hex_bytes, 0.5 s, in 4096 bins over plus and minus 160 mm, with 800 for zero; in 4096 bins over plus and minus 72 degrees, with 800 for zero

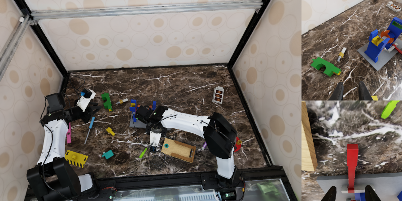R 30 868 365, 3 98 20, -98 -1 18, 39. L -258 726 434, 59 52 62, 72 -1 -69, 23. Camera 927, 0 84 54, 100 0 0

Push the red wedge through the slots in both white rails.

7E281182B7FC7C881A934800800800800800800C08
